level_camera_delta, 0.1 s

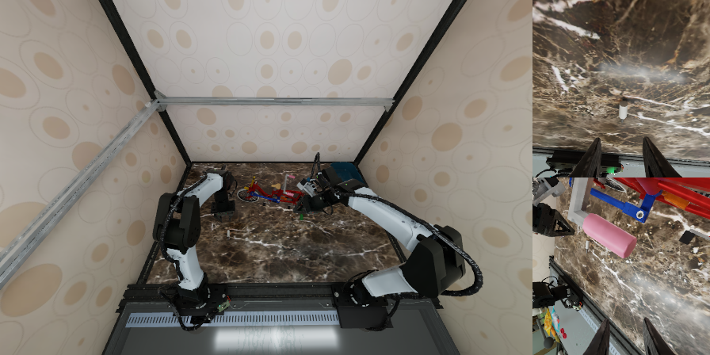R 140 611 335, -66 75 5, 72 62 31, 31. L -184 712 342, 0 97 -25, 99 4 16, 37. Camera 793, 1 76 65, 100 -1 0

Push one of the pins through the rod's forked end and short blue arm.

R500500500500500500501 L504515484489503494501
